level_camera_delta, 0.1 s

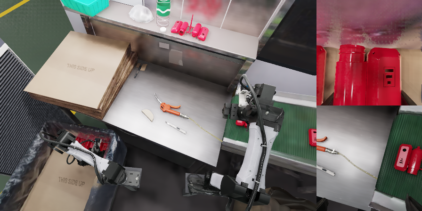R 348 643 351, 6 86 51, 99 0 -12, 92. L -396 1206 332, 12 83 55, 98 -3 -17, 71. Camera 962, 1 86 51, 100 -2 0

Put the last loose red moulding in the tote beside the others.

R500500500500500500501 L487504505501499503489
